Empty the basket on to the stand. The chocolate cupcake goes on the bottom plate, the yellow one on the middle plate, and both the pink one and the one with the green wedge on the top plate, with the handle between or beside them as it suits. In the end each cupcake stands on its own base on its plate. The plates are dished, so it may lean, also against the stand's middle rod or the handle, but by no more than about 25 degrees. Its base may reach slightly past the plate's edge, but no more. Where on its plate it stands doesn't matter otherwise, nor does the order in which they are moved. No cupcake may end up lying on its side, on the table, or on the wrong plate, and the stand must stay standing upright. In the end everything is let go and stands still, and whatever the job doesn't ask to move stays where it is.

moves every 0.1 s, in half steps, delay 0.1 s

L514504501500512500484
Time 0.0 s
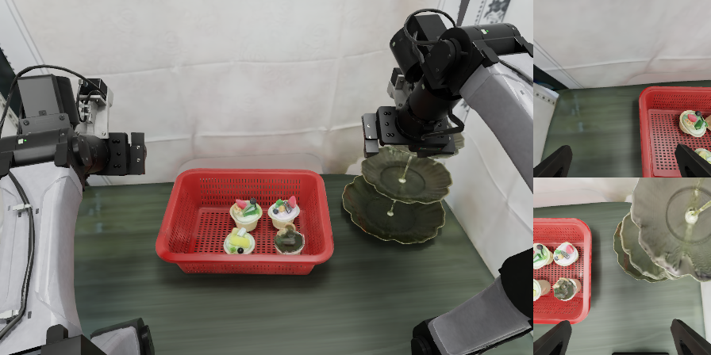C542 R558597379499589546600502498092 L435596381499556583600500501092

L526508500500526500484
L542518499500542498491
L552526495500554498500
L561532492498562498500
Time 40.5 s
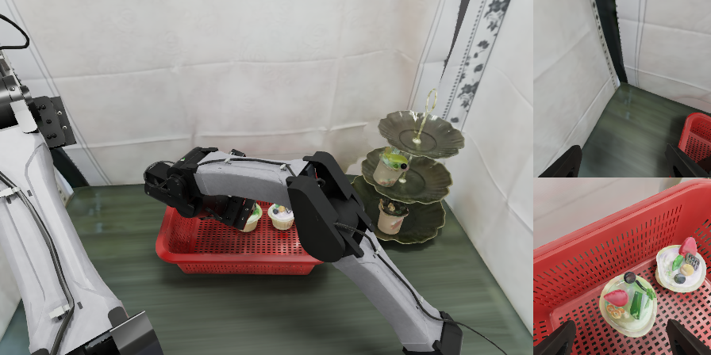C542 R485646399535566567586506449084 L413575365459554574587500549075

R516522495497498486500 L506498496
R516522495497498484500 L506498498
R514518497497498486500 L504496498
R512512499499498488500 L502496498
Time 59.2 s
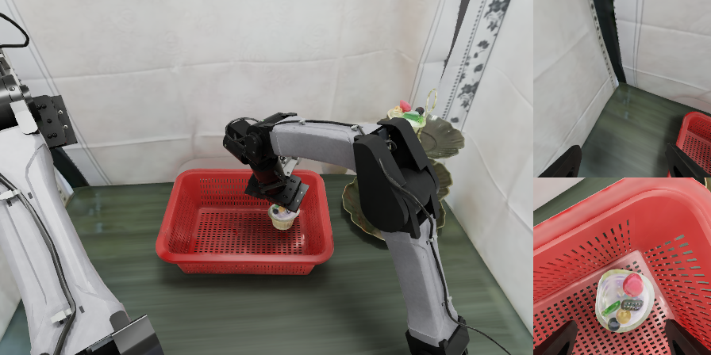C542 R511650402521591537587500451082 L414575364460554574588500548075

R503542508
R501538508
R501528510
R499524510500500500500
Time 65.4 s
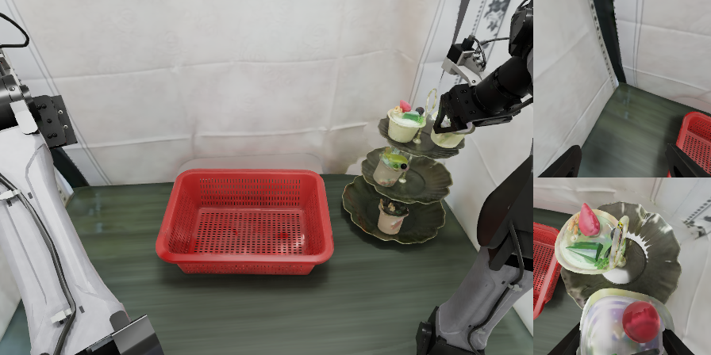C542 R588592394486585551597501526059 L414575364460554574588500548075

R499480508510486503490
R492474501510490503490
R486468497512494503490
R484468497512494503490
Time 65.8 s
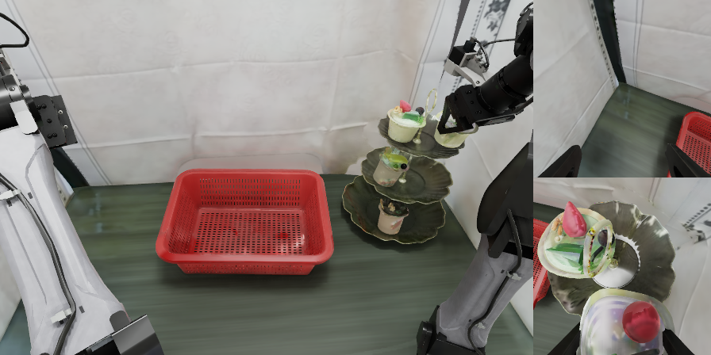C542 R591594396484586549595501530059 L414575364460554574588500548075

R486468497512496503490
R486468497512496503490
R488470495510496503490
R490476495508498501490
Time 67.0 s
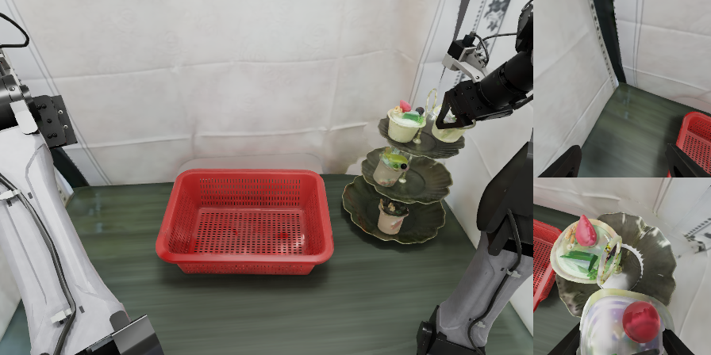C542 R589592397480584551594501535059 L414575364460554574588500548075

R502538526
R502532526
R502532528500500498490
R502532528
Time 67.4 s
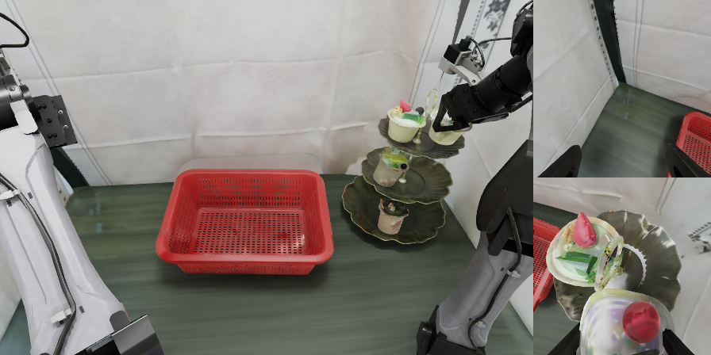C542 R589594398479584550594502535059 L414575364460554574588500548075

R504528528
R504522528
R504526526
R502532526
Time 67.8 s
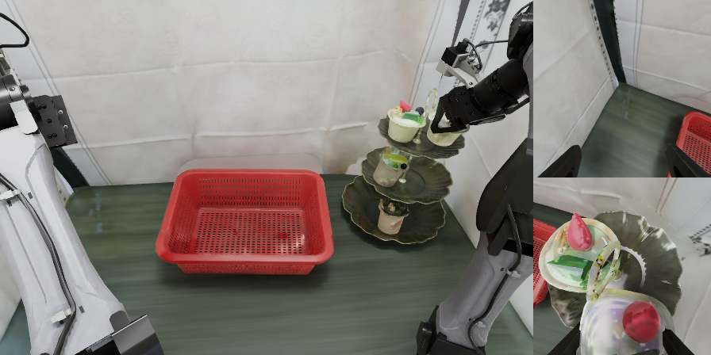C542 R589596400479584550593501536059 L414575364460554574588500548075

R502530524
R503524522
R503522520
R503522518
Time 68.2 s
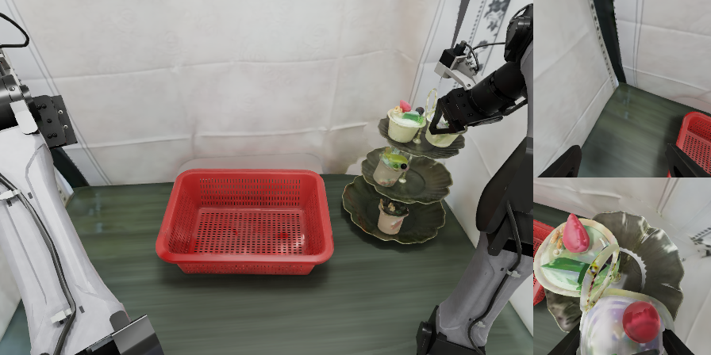C542 R589597401479584550593501536059 L414575364460554574588500548075

R503522518
R503522516
R503520514
R505514510
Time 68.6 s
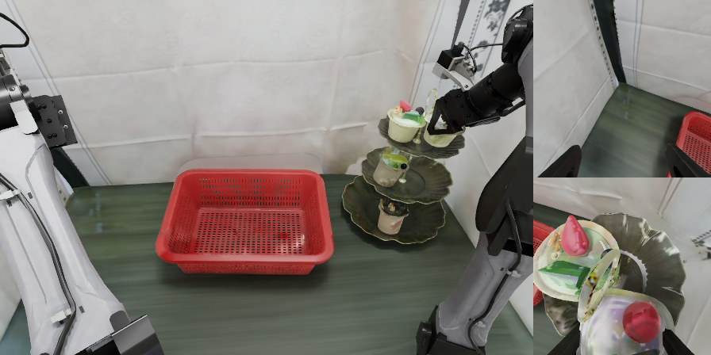C542 R588598402479584550593501537059 L414575364460554574588500548075

R506510506
R506506502
R504502500
hold
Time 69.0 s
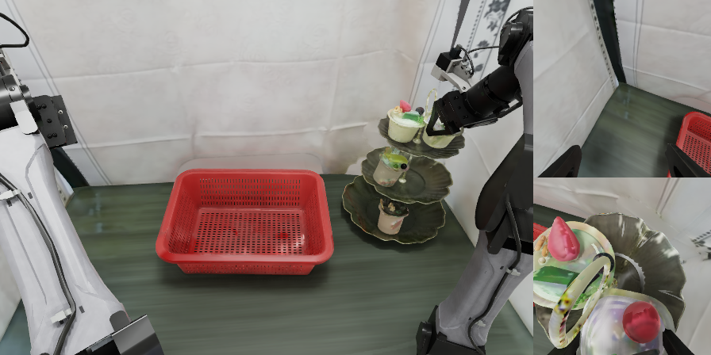C542 R589599403480584550593501536059 L414575364460554574588500548075

hold
hold
hold
hold
R498498498502500500518
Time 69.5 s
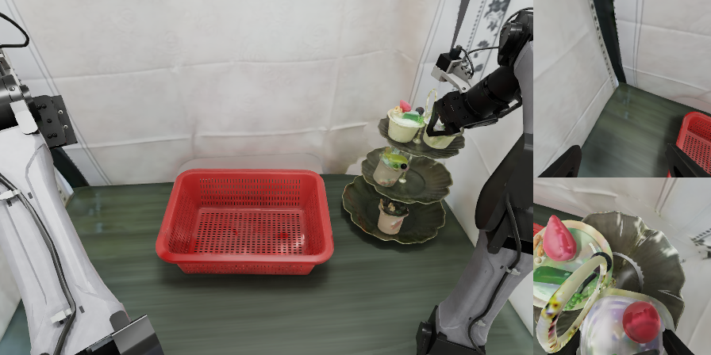C542 R589600403480584550594501535059 L414575364460554574588500548075

R498498498502500500518
R498498498500500500516
hold
hold
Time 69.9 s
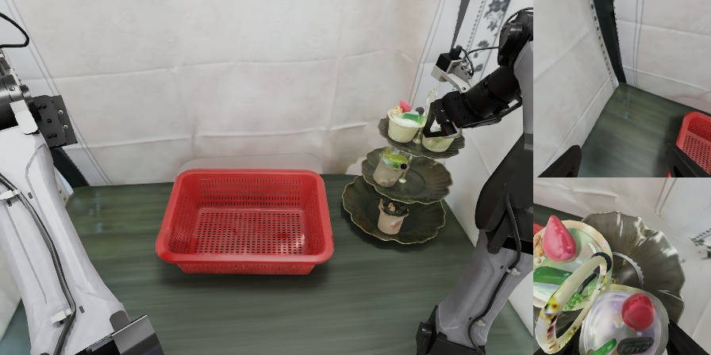C542 R589600403480584550594501535076 L414575364460554574588500548075

hold
R499494484500498500500
R500490470498496502500
R505478452498500502500
R506468434500502502500
R507456424510510503500
R503450422518514501500
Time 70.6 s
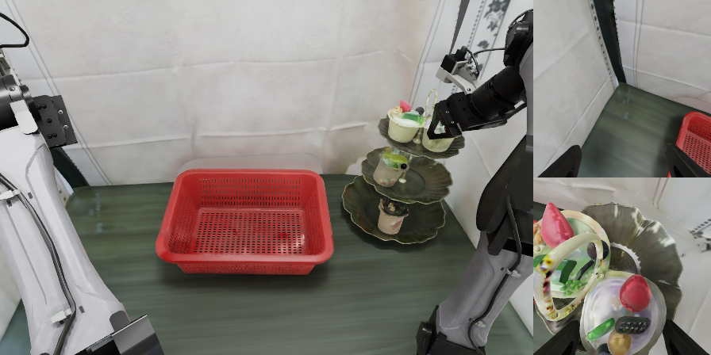C542 R591599399482585550595501533076 L414575364460554574588500548075

R495464428524518504500
R496474442528522506500
R499490456530524506500
R502494468532524506500
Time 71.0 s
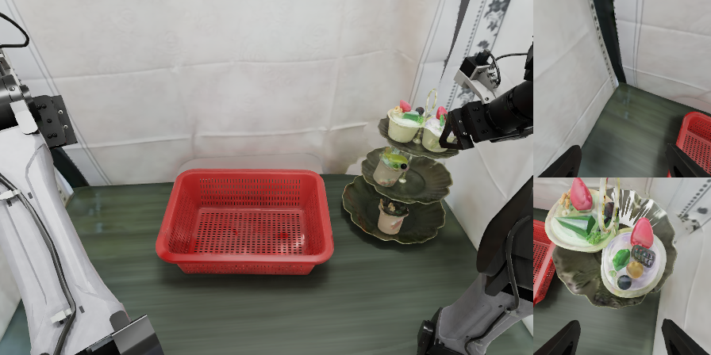C542 R590595386487580558597499523076 L414575364460554574588500548075

R501496478530520504500
R501494484528518504500
R503492490526516502500
R503494490524514502500
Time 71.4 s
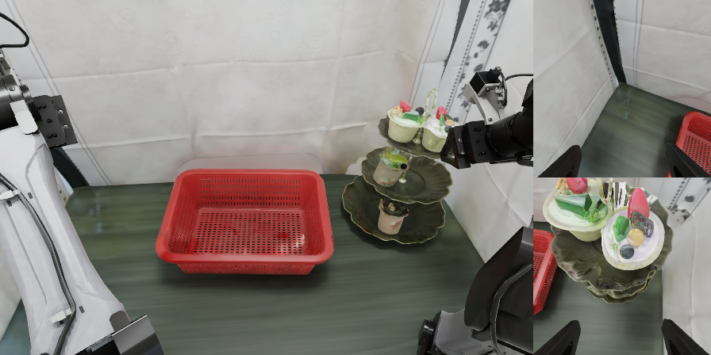C542 R590598380493574566599499512076 L414575364460554574588500548075

R503492492520512501500
R503492492518510501500
R502490496516508501500
R502494494514508501500
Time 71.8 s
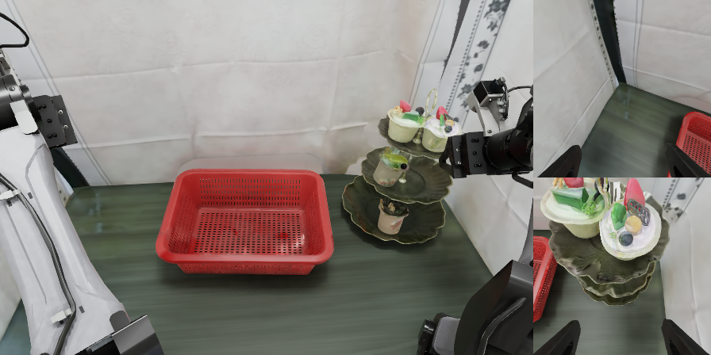C542 R589600378496571571600500506076 L414575364460554574588500548075

R502492496514506501500
R502492494514506501500
R504492496512506501500
R502492496512504501500
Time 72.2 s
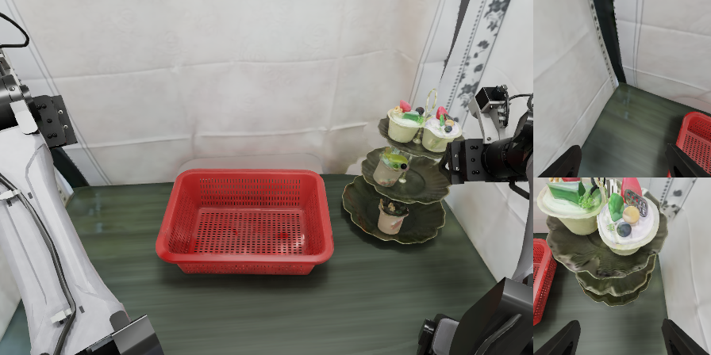C542 R589601376498569573600500503076 L414575364460554574588500548075

R500492496510504501500
R498494494510504501500
R500492498510502499500
R502490500510502499500
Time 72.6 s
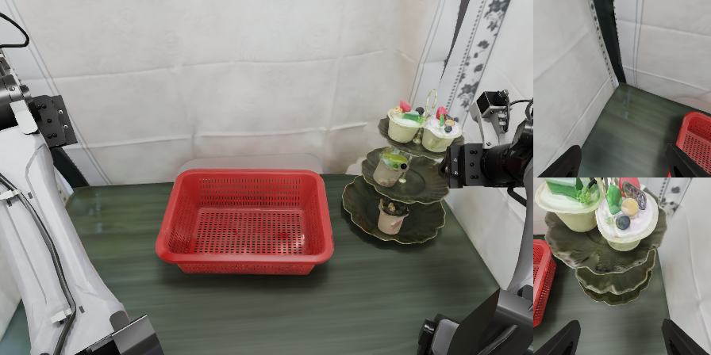C542 R589603375499568573600501501076 L414575364460554574588500548075

R504488504510502499500
R504486504508500499500
R504486502508500499500
R502486502508500499500
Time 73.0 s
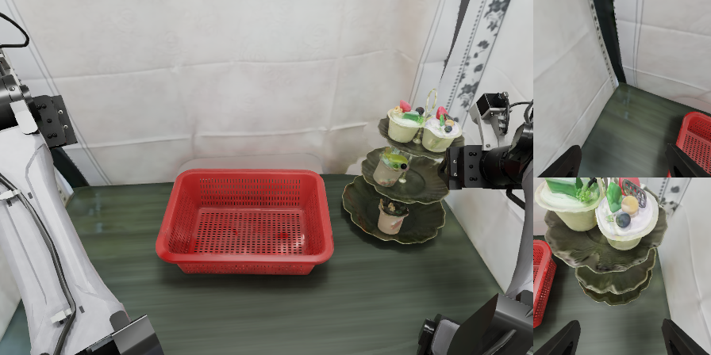C542 R589603375499567574600501500076 L414575364460554574588500548075

R502486502508500499500
R498490502506498498500
R500496502
hold
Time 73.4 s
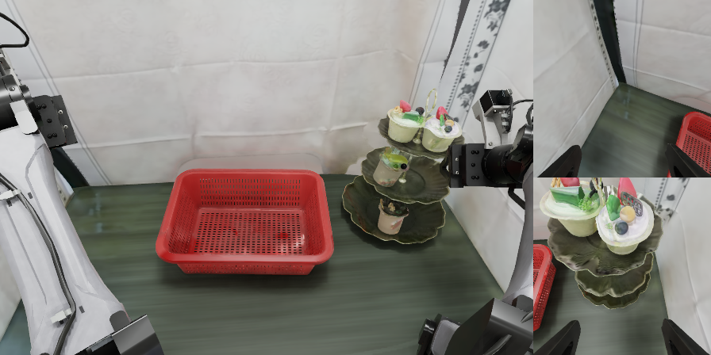C542 R589601375500565576600500500076 L414575364460554574588500548075

hold
hold
hold
hold
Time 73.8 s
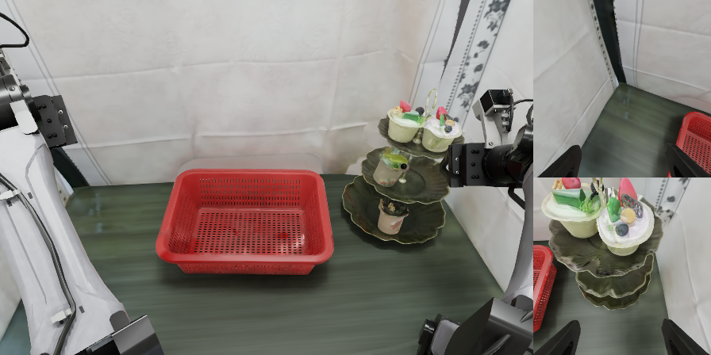C542 R589601375499564577600501500076 L414575364460554574588500548075

hold
hold
hold
hold
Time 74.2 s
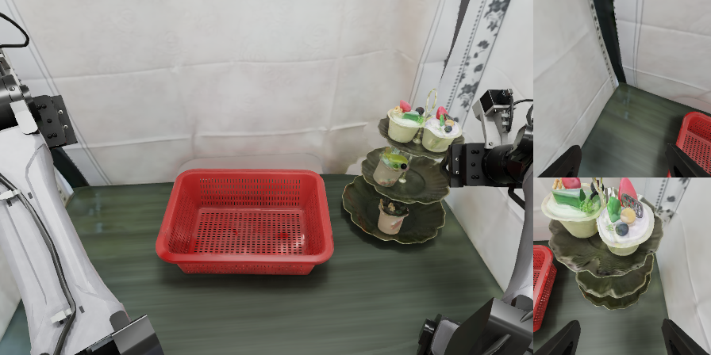C542 R589601375499564577600501500076 L414575364460554574588500548075

hold
hold
hold
hold
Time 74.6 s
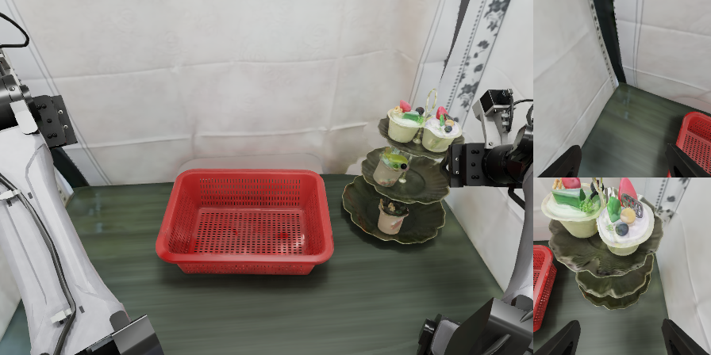C542 R589601375499564577600501500076 L414575364460554574588500548075

hold
hold
hold
hold
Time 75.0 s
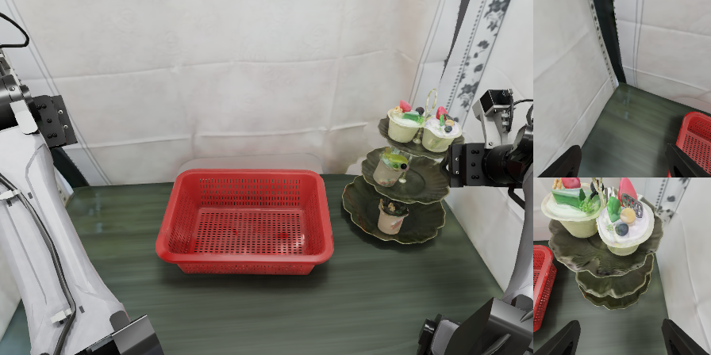C542 R589601375499564577600501500076 L414575364460554574588500548075

done
